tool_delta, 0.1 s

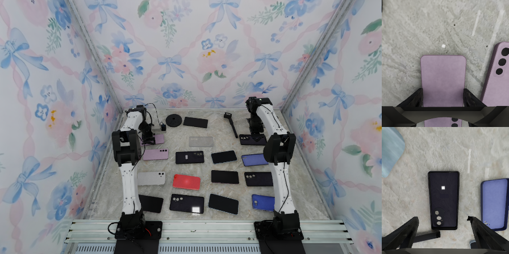R 379 810 602, 25 97 -1, -3 0 -100, 91. L -233 868 606, 25 97 4, 17 0 -99, 68. Camera 885, 0 78 63, 100 0 0

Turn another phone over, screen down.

R500500500500500500501 L500500500500500500466
